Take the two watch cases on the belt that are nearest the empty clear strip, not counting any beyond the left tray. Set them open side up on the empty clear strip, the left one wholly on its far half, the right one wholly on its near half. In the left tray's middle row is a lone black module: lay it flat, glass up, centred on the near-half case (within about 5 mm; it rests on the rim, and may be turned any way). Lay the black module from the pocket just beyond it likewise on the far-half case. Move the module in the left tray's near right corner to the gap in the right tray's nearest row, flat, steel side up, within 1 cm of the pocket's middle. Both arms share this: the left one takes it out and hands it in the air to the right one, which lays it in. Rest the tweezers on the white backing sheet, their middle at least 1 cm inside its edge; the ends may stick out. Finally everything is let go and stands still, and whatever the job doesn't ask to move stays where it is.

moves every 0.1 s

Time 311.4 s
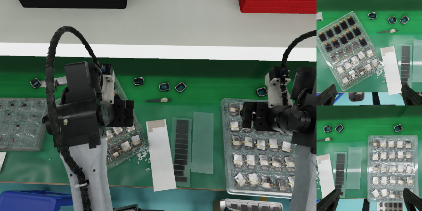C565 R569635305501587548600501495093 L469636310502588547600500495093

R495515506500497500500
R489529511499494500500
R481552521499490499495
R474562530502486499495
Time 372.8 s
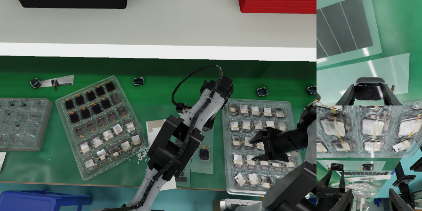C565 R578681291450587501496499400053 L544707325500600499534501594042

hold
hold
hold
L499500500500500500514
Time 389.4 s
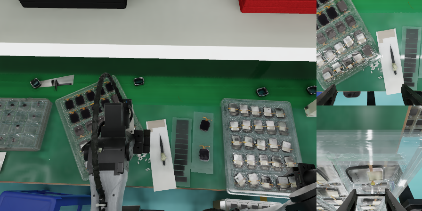C565 R613706268471596502494501400042 L478663299502591541600500496093

R493503498499501502514
R496502499499501501506
R498491500
R499481500
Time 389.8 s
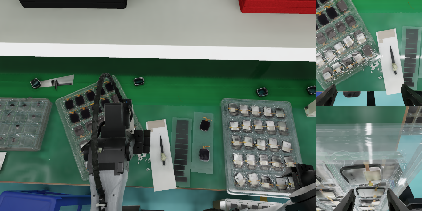C565 R612706268470595502493500400048 L478663299502591541600500496093

R501467500500500498510
R504454501500500495510
R508438502501500490527
R507427501500500487522
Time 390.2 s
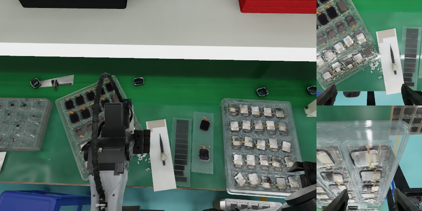C565 R614696268474597502493500400073 L478663298502591540600500496093

R504429499499500488526
R501436498498500490515
R497458495498500494508
R495476495498500498500
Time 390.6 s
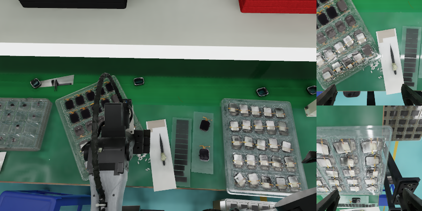C565 R616680269484599502493501400093 L478663298502591540600500496093

R494486496
R497489498
R500489500500499497500
R501489501500499496500
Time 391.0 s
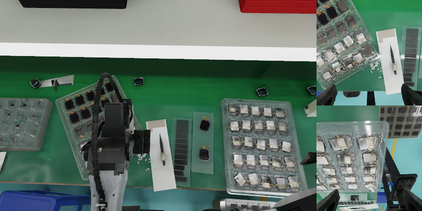C565 R615679268482598500493499400093 L478663298502591540600500496093

R501490501501499496500
R501492501501500497500
R501495500
hold
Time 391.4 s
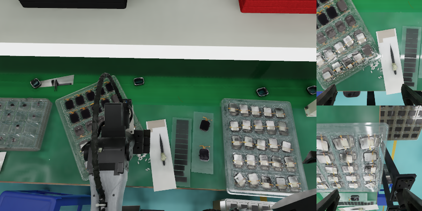C565 R615676268485599501493500400093 L478663298502591540600500496093

hold
hold
hold
hold
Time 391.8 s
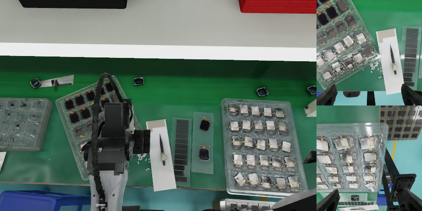C565 R615676268485599501493500400093 L478663298502591540600500496093

hold
hold
hold
hold
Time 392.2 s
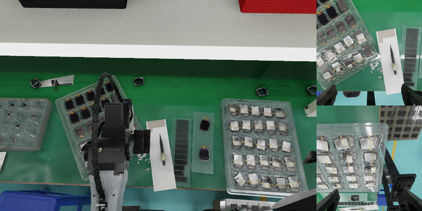C565 R615676268485599501493500400093 L478663298502591540600500496093

hold
hold
hold
hold
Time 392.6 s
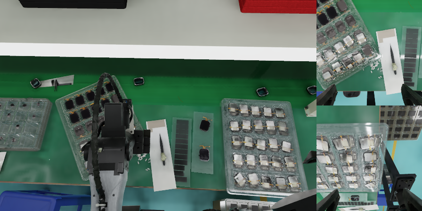C565 R615676268485599501493500400093 L478663298502591540600500496093

done
